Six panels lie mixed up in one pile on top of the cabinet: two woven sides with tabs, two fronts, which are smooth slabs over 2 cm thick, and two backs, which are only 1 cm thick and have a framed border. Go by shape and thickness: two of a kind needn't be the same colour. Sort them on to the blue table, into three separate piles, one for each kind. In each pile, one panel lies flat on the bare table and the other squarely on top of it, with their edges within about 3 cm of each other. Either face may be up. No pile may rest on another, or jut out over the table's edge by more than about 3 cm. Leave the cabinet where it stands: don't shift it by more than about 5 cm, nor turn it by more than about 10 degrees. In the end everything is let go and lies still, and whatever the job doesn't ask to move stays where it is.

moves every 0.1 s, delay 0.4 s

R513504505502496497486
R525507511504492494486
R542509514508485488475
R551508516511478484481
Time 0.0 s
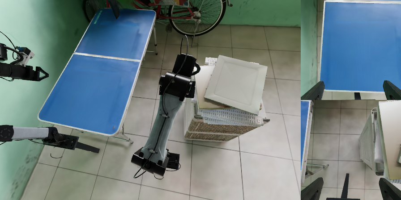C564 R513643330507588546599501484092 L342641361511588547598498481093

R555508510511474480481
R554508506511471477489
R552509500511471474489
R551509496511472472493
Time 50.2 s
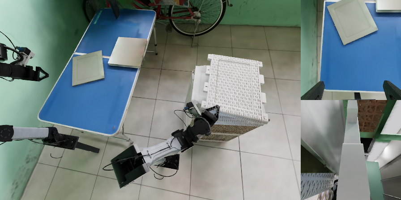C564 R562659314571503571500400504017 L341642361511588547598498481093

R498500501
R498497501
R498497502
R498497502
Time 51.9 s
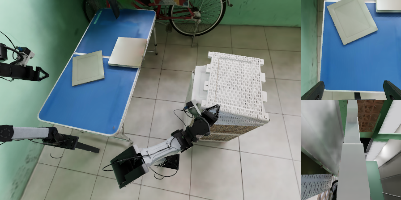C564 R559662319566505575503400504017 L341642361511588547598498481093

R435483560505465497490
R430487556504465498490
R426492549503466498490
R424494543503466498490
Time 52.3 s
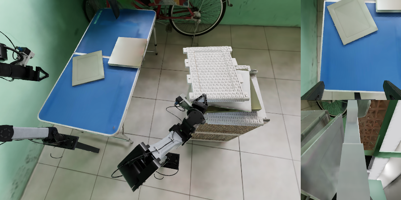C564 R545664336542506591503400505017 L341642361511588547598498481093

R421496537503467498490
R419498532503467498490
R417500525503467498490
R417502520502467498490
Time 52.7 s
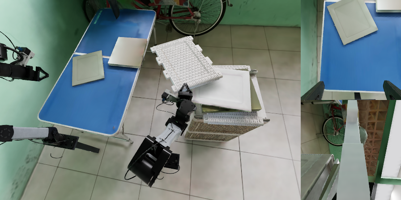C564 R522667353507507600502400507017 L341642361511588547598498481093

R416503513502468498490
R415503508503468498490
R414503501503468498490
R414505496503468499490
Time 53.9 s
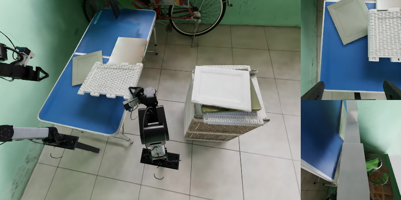C564 R443685356421516559489401512017 L341642361511588547598498481093

R478522483501488501490
R488529486499492500490
R493527488498494500506
R495522488498495500500
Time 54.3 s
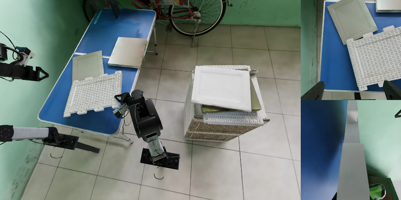C564 R425692347409517538485401508017 L341642361511588547598498481093

R493509495498496498514
R491500501497498496511
R490498504494499492516
R489491507495500491510
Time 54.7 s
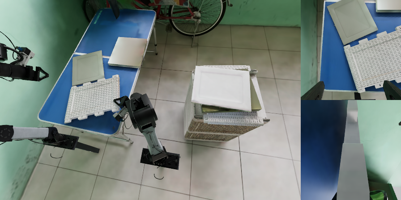C564 R423698346408516535485401505017 L341642361511588547598498481093

R490490507496500489516
R491493507495501489511
R492494506495501488515
R493494506495502488511
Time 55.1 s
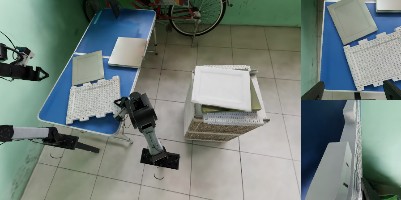C564 R422704346410531532475405520038 L341642361511588547598498481093

R494492506496502488515
R496495505496503488510
R500499503497502492500
R503503500498502496500
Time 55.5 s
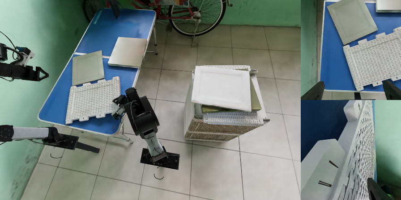C564 R422707346418551527459416535061 L341642361511588547598498481093

R502502499
R502502498
R501502498
R501502498
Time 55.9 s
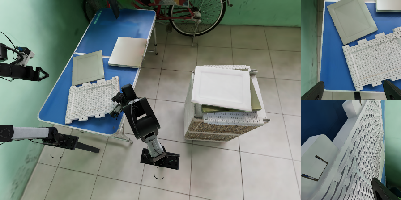C564 R421706347422557526454420539068 L341642361511588547598498481093

R501502498
R502502498
R502502498
R501502498
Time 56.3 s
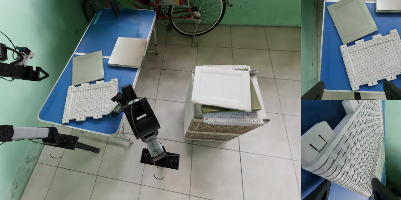C564 R421706347422557526454420539068 L341642361511588547598498481093

R501502498
R501502498
R501502498
R501502498
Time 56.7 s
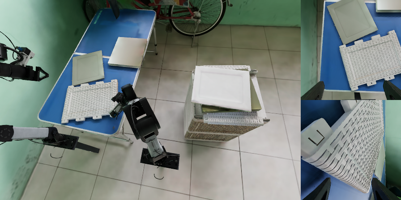C564 R422706347423558527454420539068 L341642361511588547598498481093

R501502498
R505485500499501496500
R508468502500501492500
R501459507501505490491
R491454515505509489491
R481473514502519486474
R477494513497529482478
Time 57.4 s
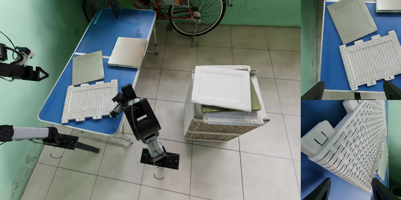C564 R425704345429567524448428546066 L341642361511588547598498481093

R478502506494537481468
R480504502492542482477
R483506492492542484479
R483504488493541488489
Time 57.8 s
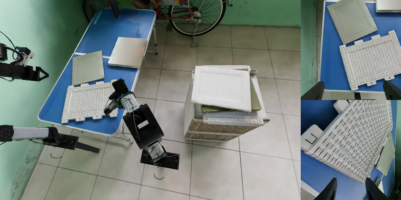C564 R420696346443577531443437552038 L341642361511588547598498481093

R484508485495536492492
R484512484496532496500
R485516482495527498500
R484517479495524499500
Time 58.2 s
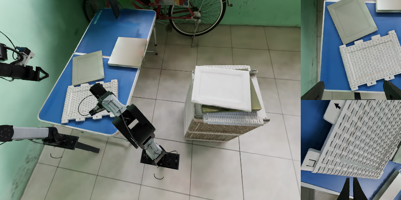C564 R414698339476590535452457577001 L341642361511588547598498481093

R482517478495521500500
R481516477494519501500
R487512486496514502500
R492507495497509503500
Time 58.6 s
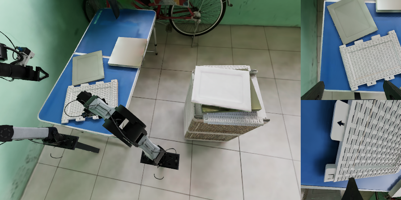C564 R411702331493594534471466589000 L341642361511588547598498481093

R495504500499505503500
R495503500499503502500
R495504500
R495504500
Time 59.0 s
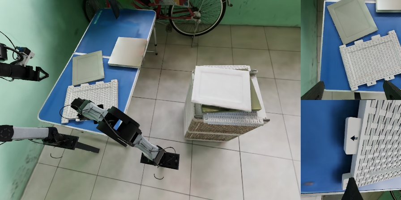C564 R408705326498595531484469594000 L341642361511588547598498481093

R495504500
R495504500
R495504500
R495503500
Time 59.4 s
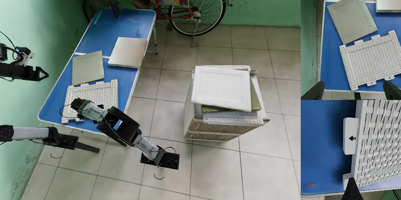C564 R408705326498595531486469594000 L341642361511588547598498481093

R495503500
R496501500
R495500500
R495500500
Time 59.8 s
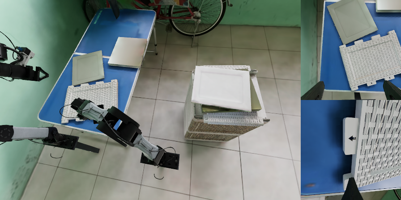C564 R408706326499595530487470594000 L341642361511588547598498481093

R495500500
R496501500
R496501500
R497501500
R497501500
R497501500
R497501500
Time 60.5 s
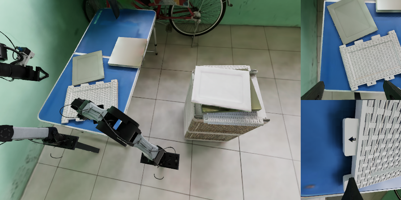C564 R408706326498595531487469594000 L341642361511588547598498481093

R497500500
R497500500
R498500500
R498500500
R498500499
R498500499
hold
R498500500
hold
R500514496499499499500
R502528493498499498500
R509531493497499497500
R517529492496499495500
R519514495498499498500
R520503498499499500500
R524498498
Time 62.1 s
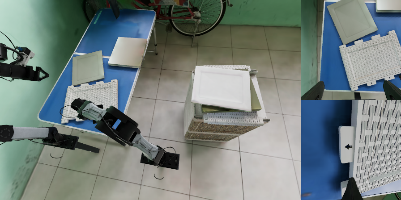C564 R406710327497595532488468594000 L341642361511588547598498481093

R526496499
R525496499
R524496498
R525496497
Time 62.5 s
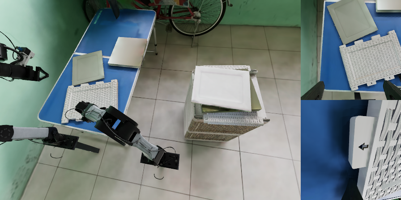C564 R410714326498595531487469594000 L341642361511588547598498481093

R525496497
R517484500500499501500
R508473503500499502500
R501464501
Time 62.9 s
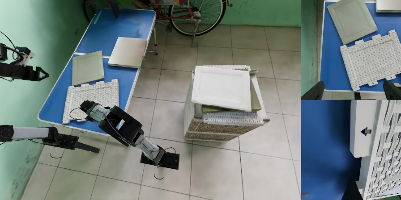C564 R415714326497595531488469594000 L341642361511588547598498481093

R494458501502498504500
R496470501502498503500
R501486500501499501500
R504495498
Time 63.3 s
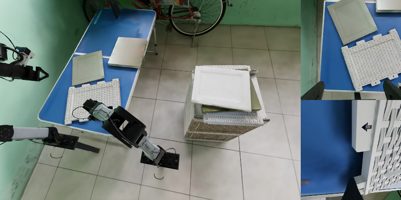C564 R419710325500596529487472595000 L341642361511588547598498481093

R504496498
R504496498
R504496498
R504496498
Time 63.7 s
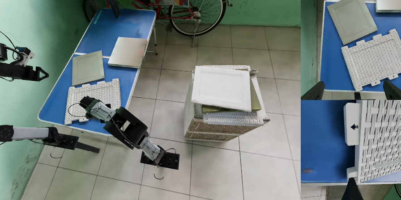C564 R418705326498595530488470595000 L341642361511588547598498481093

R504496498
R503496499
R503496499
R502496499
R503497499
R502497499
R502497499
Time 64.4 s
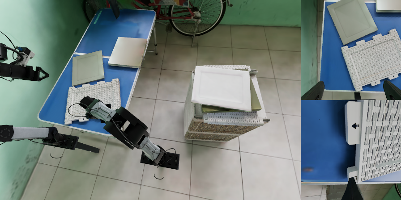C564 R418704326498595530487470595000 L341642361511588547598498481093

R502497499
R502497499
R502497499
R502498499
R502500499
R502502499
R503502499
R503502499
R521497513506507500514
R539492526512514501507
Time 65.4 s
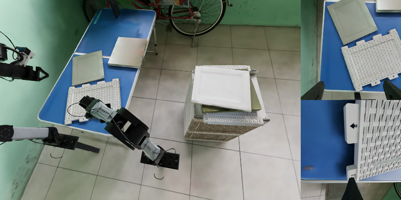C564 R418704326497595530487470594000 L342642361511588547598498481093

R556486538518520500505
R566482543522524499500
R572483539523525496507
R576483535523526494505
R579483528523526492507
R582482522523526491505
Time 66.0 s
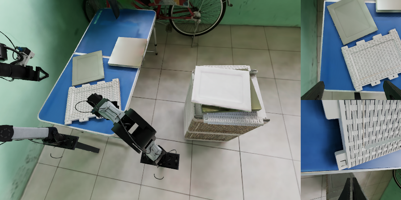C564 R432700334500590544502456590007 L341642361511588547598498481093

R584481514522526489507
R585480508521526487505
R584480499520526485508
R585480492519526483506
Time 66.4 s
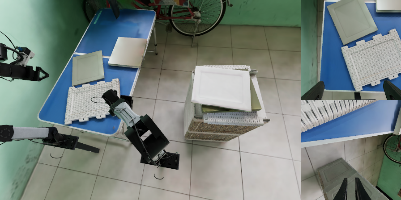C564 R456695344517577562522436574016 L341642361511588547598498481093

R583480483518527482508
R582480476517527480505
R578480467515527479507
R576480460512528478505
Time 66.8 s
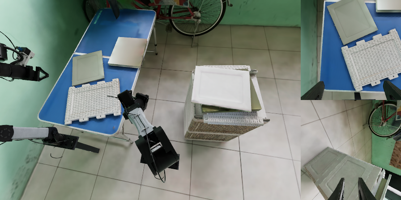C564 R482689345541558570532419549026 L341642361511588547598498481093

R568481454509527477507
R562483451507527477505
R551493462500521480505
R543503474492516484500
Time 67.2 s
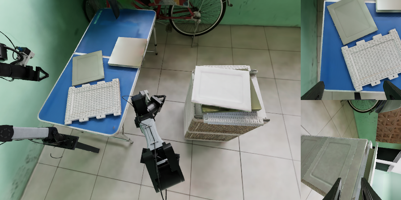C564 R506682337567535565528406520035 L341642361511588547598498481093

R535508491489509489500
R531508504489504493500
R517506508492500497500
R505503508495497499500
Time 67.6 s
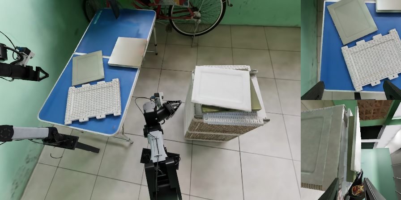C564 R526676325587512548513401500042 L341642361511588547598498481093

R499499507498497500500
R500499505
R500498504
R501497504
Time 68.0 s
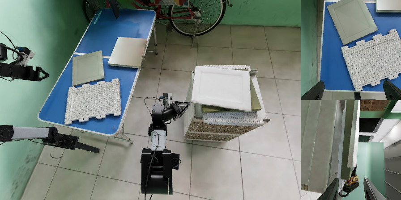C564 R532677325589511545509401506042 L341642361511588547598498481093

R501497504
R501497504
R501497504
R501497504
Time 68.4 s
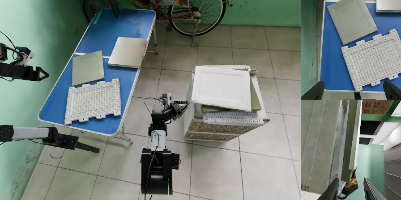C564 R531678326588512546509401508042 L341642361511588547598498481093

R501497504
R501497504
R501497504
R501497504
R501498503
R501499502
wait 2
R507500508501499500500
R514501514501498499500
R518501517
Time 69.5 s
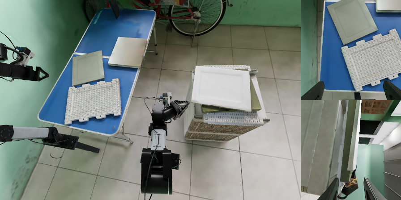C564 R532677326588512546509401508042 L342642361511588547598498481093

R519502518498497499500
R519501517498496500500
R519501516498496500500
R510503509499496500500
R500505504499496500500
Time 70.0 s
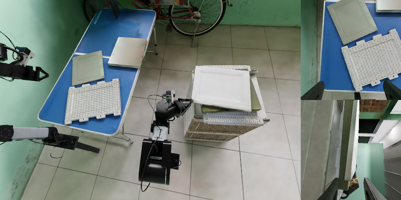C564 R538677330589510545509401505042 L341642361511588547598498481093

R496505501498497501460
R497506499498499501460
R497504499499499500482
R497506498498499501488
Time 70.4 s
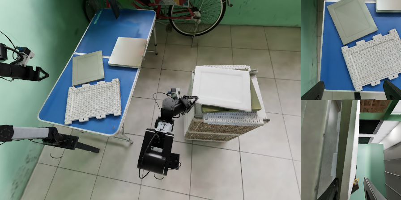C564 R543677333588510546509401505042 L341642361511588547598498481093

R498509498497499501489
R497510498496499501489
R498486499500499497490
R498463501504500494490
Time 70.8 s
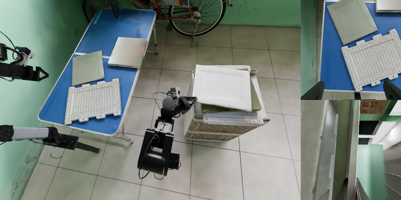C564 R543676333588509547508400503011 L342642361511588547598498481093

R498453500505500492490
R497451499506500491490
R498476498501500494490
R498498498497500498490
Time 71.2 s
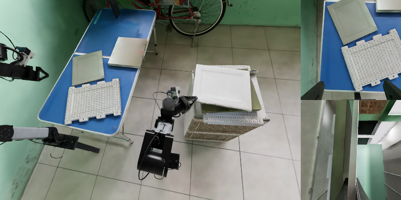C564 R543672333588507547506400502010 L341642361511588547598498481093

R498506498496500499490
R498505498
R498504498
R498504498
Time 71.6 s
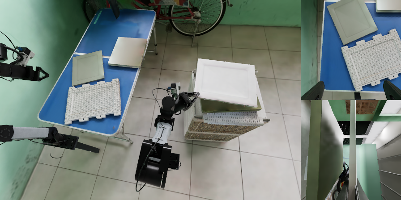C564 R543663333588500548500400500010 L341642361511588547598498481093

R498504498
R498504498
R498504498
R499503499
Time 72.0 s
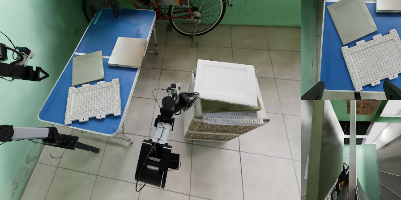C564 R543663333588501547500400501010 L342642361511588547598498481093

hold
hold
hold
hold
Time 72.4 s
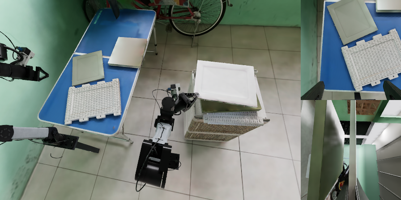C564 R543664333588501548500400502010 L341642361511588547598498481093

R492499518501494500490
R484496537502488500490
R473495558501480500490
R465488572503475500490
R456485577505471500490
R450487578505470501490
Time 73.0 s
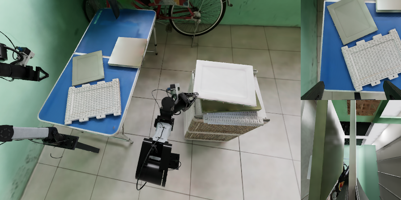C564 R541667336586502550500400504010 L341642360511588547598498481093

R445490574504469501490
R441492572503469502490
R435494567502469502490
R431495565502469503490
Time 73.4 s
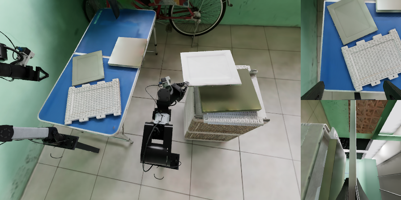C564 R527667361568503574500400505010 L341642360511588547598498481093

R428497559501470503490
R426498555501470503490
R422498549501470504490
R420499546500470504490
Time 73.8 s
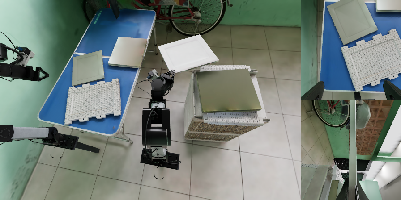C564 R510669380545505589499400506010 L341642360511588547598498481093

R417499540500470503490
R416499536500470503490
R414499531499470502490
R413499527499470501490
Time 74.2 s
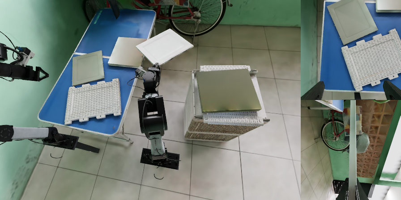C564 R487673396517509598499400510010 L341642360511588547598498481093

R411498521500470501490
R410497516500470501490
R409498510500470501490
R409499507500471501490
